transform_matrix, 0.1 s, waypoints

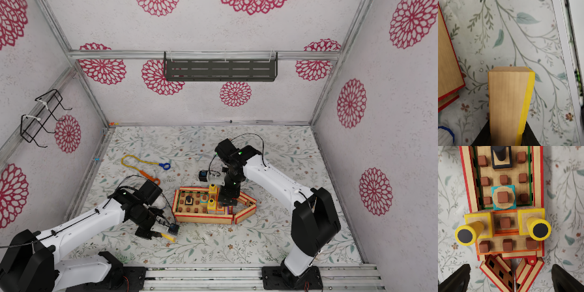R 257 -77 143, 2 27 -96, 99 -14 -1, 91. L 142 160 61, -6 -27 -96, -96 29 -2, 25. Camera -130 -65 890, 63 1 -77, 0 -100 -1
right matrix: 0.135 0.991 0.024 0.257 0.953 -0.137 0.270 -0.077 0.270 -0.013 -0.963 0.143; gripper: 0.091
left matrix: -0.288 -0.956 -0.060 0.142 -0.917 0.293 -0.272 0.160 0.277 -0.023 -0.960 0.061; gripper: 0.025

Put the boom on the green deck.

right matrix: 0.317 0.947 0.054 0.242 0.898 -0.318 0.304 -0.092 0.304 -0.048 -0.951 0.168; gripper: 0.090
left matrix: -0.114 -0.990 -0.080 0.152 -0.929 0.135 -0.345 0.140 0.353 0.035 -0.935 0.081; gripper: 0.000
